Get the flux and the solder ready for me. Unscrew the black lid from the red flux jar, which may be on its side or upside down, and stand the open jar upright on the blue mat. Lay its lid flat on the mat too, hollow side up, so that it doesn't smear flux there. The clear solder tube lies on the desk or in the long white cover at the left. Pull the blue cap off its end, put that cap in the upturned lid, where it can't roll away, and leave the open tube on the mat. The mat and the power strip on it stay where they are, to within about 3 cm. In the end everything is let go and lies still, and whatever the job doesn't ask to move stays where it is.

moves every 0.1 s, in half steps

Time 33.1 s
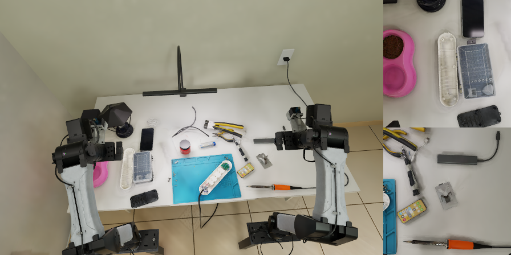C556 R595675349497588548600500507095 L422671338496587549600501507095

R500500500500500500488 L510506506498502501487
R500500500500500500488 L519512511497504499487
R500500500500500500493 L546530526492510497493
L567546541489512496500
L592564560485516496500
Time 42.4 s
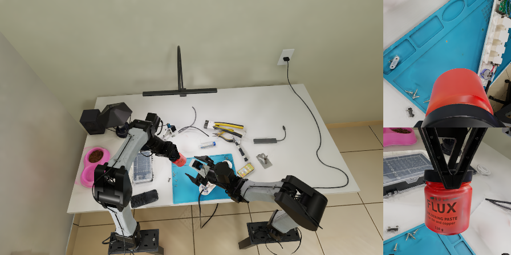C556 R498715345420529553547477585084 L480710350555583491575446461055

R500504500
R500504500
hold
hold
hold
R493504508
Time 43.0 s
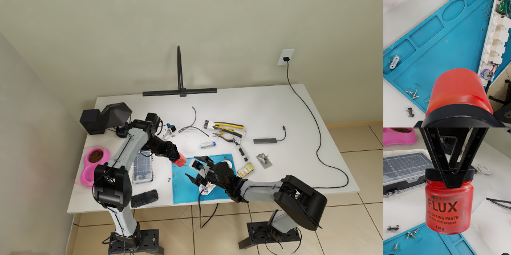C556 R498715345420530552547477585084 L480710350555583491575446461055

R485508514497500499500
R465512528496502497500
R450504543
R446498544
R454502538
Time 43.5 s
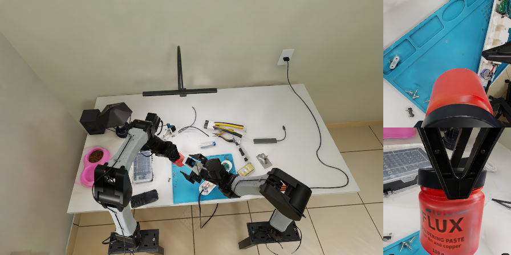C556 R491720350421533552547477586084 L480710350555583491575446461055

R463498529
R467494528
R473488522
R479486517
R486484512
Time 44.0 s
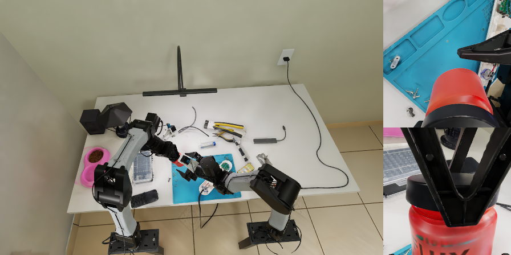C556 R486723353421534551546478586084 L479710350555583491575446461055

R489484510
R491484509
R492484511
R494484510
R495488507
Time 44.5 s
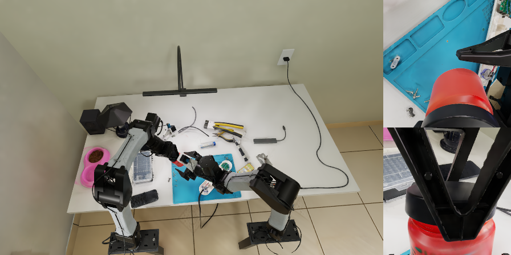C556 R485721354421532552546477586083 L479710350555583491575446461055

R498494505
hold
hold
hold
R501500502497500499460
R501500502497500499460
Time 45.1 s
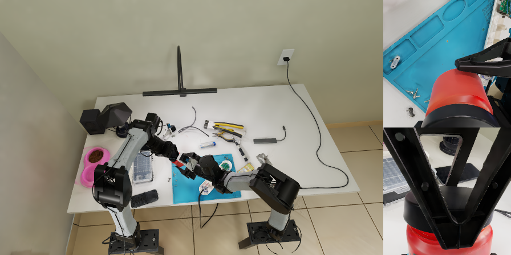C556 R485721354421532552547477585065 L479710350555583491575446461055

R500500500499500498460
R500500500499500498460
R502500499499500498460
R503502501499500498460
L500500500494494501490
L500500500490488503490
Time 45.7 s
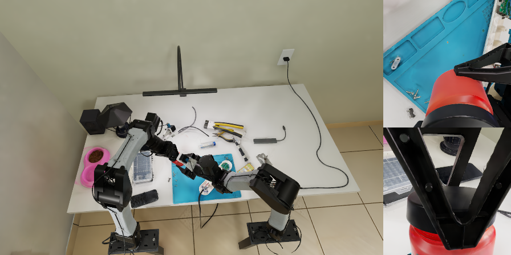C556 R484721354420532551547478586055 L479710350555583492575446461055

L500500500476466505490
L503500501465448506490
L503498501451426509490
L502498504440410509490
L502496504435400512490
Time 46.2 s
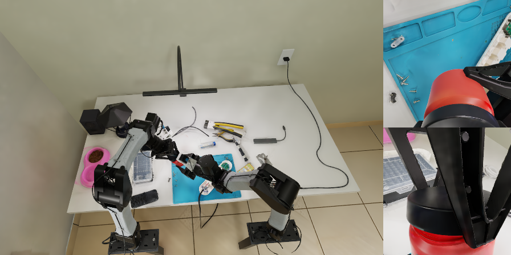C556 R484721354420533551546478586055 L480710351555583491584445504055

L502496504431396514490
L501494506431396514490
L499492507433398513490
L499492507435402512490
L499494507435404512490
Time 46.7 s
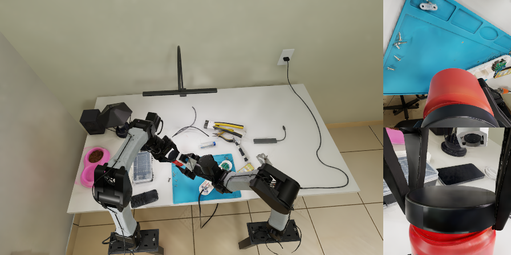C556 R484721354420532551546478586055 L479710352554583491567463564055

L497488508445418511490
L497486508453430508490
L496488506467454505490
R497490499 L495492503477474503490
R496488500503500505490 L496500502486486503490
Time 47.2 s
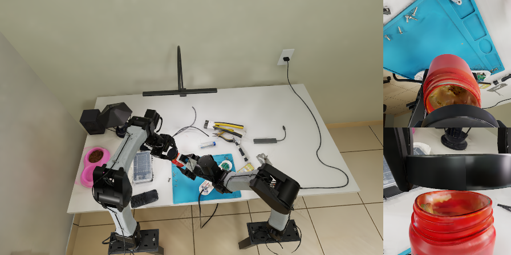C556 R485723354422535551546478586055 L478706353554584492538484591055

R496488500503500505490 L496506502487492502490
R496486502503500505490 L496510502489496501490
R499488503504500505490 L497510504492496502490
R498488501 L498510505494498501490
R498490501 L500510504494498501490
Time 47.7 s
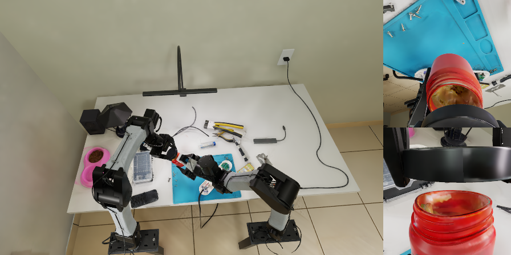C556 R485722354421534551546478586055 L478705353554584492536486592055

R498492501 L500512504494498501490
R499494503 L499512503
L500510500
L500504500
hold
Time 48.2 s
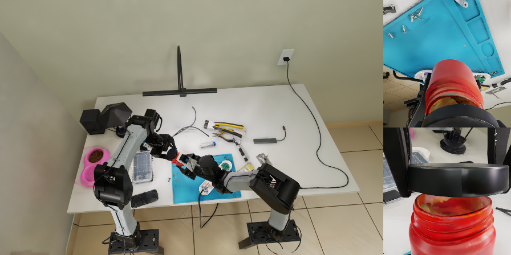C556 R485721354421533551547478586055 L478707353553584490535488593055

hold
R506510499498500501490 L494488501
R512522497 L486478503
R502552495477508507490 L475460503508504498490
R489580496456516510490 L466450499514508497490
R484588499455516509490 L478454486539518494490
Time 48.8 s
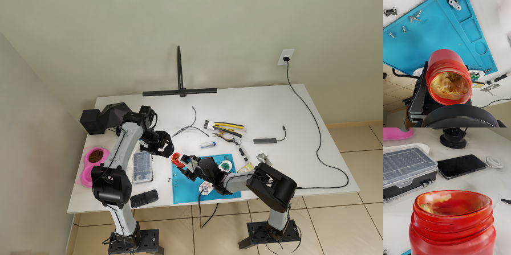C556 R486728353422535551550487586055 L473702355554584494534485593055

R487584500462514505490 L495458476567528492490
R487554502478510506490 L511456468595536489490
R487534506488508508490 L520450481616542487490
R488520508495506507490 L527450500628544488490
R488518508498504505490 L531454509633544490490
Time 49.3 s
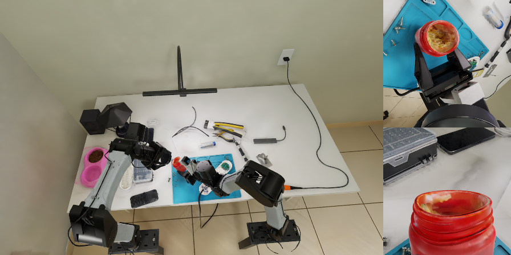C556 R485738352423541550554498584055 L473698344560578519545448572055

R489512505 L531450514638542495490
R491512504 L531442514640540496490
R493512504 L531430514644538498490
R493512504 L532424511645534500490
R495516503 L529420508634528501490
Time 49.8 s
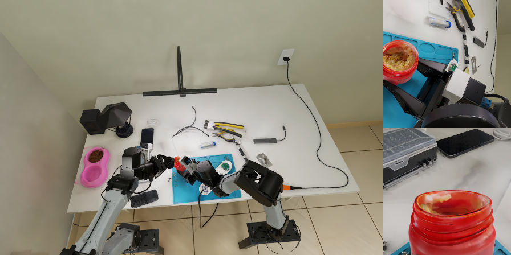C556 R485737353423538551554498584055 L477698338571548552553416506055

R495516503 L526416507623524502490
R496514502 L518418509601518502490
R496506502 L514424506583512501490
L511434504561508501490
L510444502547506499490
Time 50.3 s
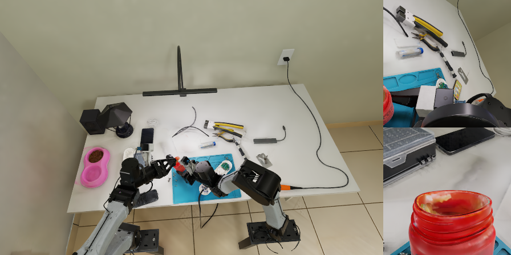C556 R484739353423539551555499584055 L479693338575526561553421469055

L507454501536504500490
L505464497529504499490
L505470496525504501490
L505472496522502500490
L505474497521502501490
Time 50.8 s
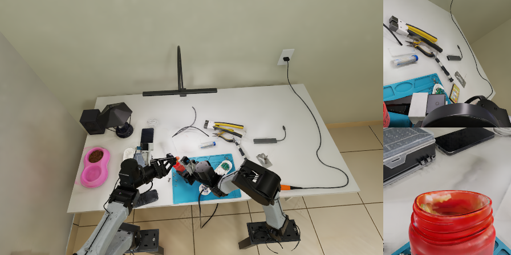C556 R484739353423539551555499583055 L480690338576521561552424462055

L502478499518500500490
L499484503511498499490
L497492504
L497496504
hold
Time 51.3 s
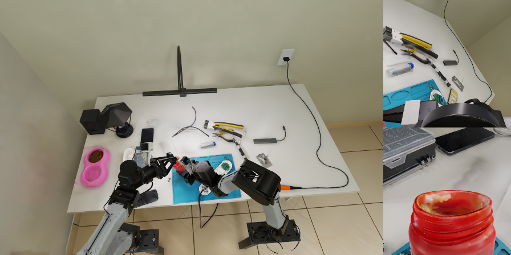C556 R484739353423539551555499583055 L480687338576517562552427456055

hold
hold
hold
hold
R500504500499500498509
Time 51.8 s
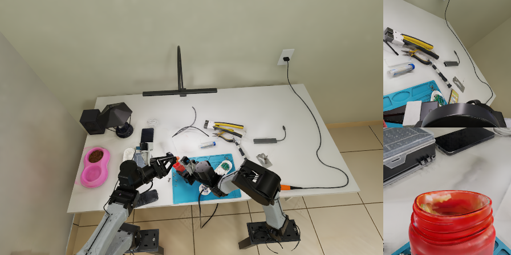C556 R484739353423539551555499583055 L480687338576517563552427457055

R500508500
R500514500497500495500
R500520500496500495500
R500526500495500494500
R501532497494500492500
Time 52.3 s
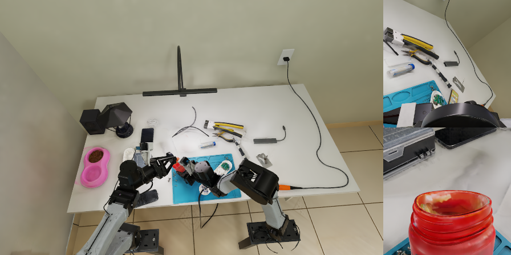C556 R484741353424541550555499583056 L480687338576517563552427457055

R503532496493500490500
R508540494491500487500
R515542490490500485500
R522546485488500481500
R527546482486500480500
R532544480485500478500
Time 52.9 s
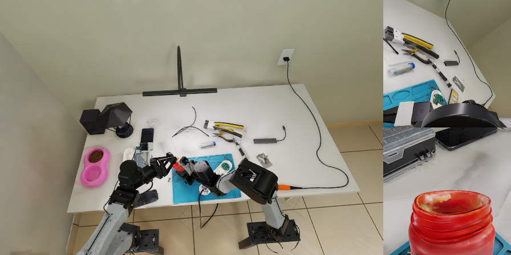C556 R483741354424541550555499584056 L480688338576517563552426457055

R534544479484500477500
R535542476484500477500
R531540478485500478500
R531540481486500480500
R529538481488500481500
